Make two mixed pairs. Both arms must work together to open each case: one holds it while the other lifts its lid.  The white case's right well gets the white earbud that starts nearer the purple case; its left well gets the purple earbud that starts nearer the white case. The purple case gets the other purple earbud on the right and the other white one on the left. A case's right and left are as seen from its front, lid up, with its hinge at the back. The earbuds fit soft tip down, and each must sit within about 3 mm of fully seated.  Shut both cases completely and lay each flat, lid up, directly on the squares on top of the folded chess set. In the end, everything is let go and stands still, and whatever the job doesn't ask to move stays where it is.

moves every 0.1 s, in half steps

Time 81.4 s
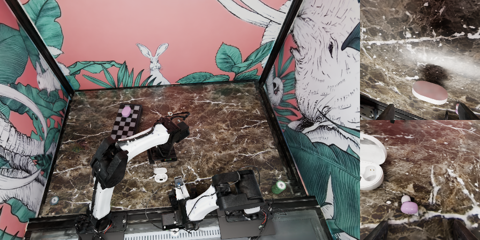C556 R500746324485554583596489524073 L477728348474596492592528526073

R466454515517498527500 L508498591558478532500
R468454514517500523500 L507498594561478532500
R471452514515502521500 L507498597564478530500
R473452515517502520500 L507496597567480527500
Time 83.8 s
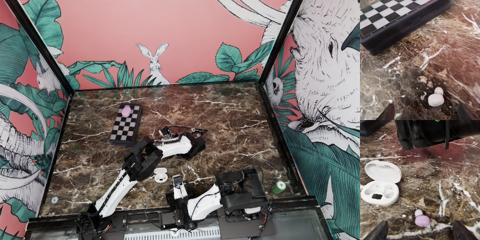C556 R495740325479546587597497525073 L478739378435553555569509572073

R502504499 L517480523526504498500
R502504499 L517480523524504499500
L514482519522504499500
L509486516516504501500
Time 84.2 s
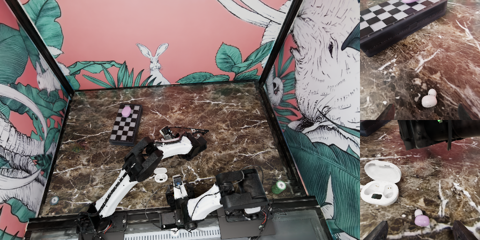C556 R495740325479546587597497525073 L479738380436549559569503572073

L506490511510502500500
L502494506
hold
hold
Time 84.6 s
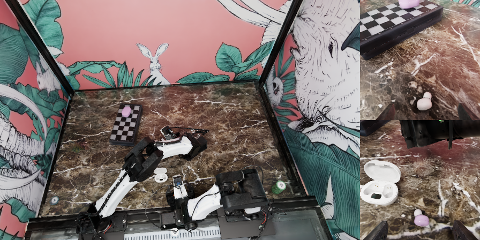C556 R495740325479546587597497525073 L480737381437547562570501571073

hold
hold
R500504503498500501495 L498502501498500501495
R499508506498500501495 L495506504498500501495
R498512511498500501493 L490510507498500501493
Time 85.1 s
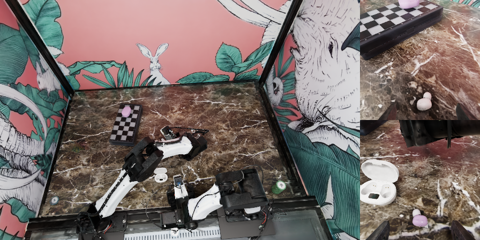C556 R496741326480546586597497524068 L480737381437547562570500571068

R495516516500500500493 L486516511498500501493
R492512513500500500493 L488514507498500501493
R490516507500498500493 L486516508497500502493
R491520502500498500493 L486516508498500501493
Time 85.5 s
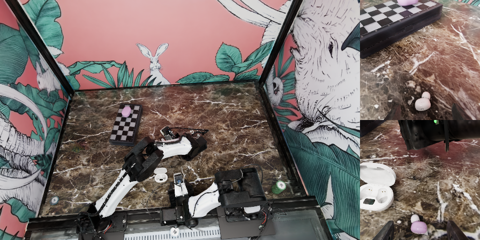C556 R495742328480546587597498523058 L480738381438547562570499571058

R494526502499498498493 L485522506497500502493
R495526504500498497493 L486522505497500502493
R495524504499498498493 L489520506497500502493
R496524501500498500493 L489522506497500502493
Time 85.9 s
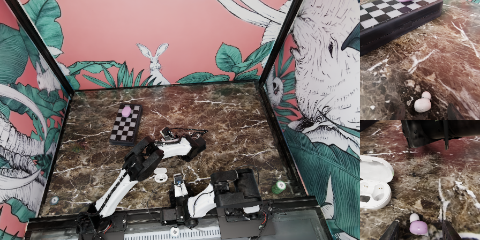C556 R495745328480546586597498524047 L479741382438547563571499571048

R494518499500498500493 L488520504498498504493
R494514499500498500493 L487516502498498504493
R494508499500498500493 L487510502497498502493
R496508501 L488502504498498501494
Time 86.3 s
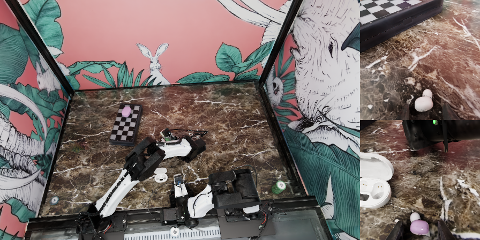C556 R495746328479546586597499524037 L479743382438547562571500571038

R497508500 L489500506
R497506500 L488500504
R497506500 L491500504
L494500502
